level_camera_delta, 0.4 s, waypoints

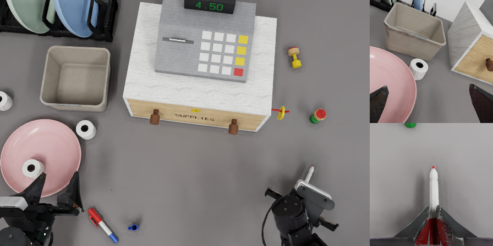R 305 877 83, 37 66 66, 87 0 -49, 9. L -260 781 98, 19 35 92, 92 -40 -4, 86. Camera 907, 2 96 28, 100 -2 0

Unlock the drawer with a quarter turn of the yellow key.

R505512499501500499491 L500500500
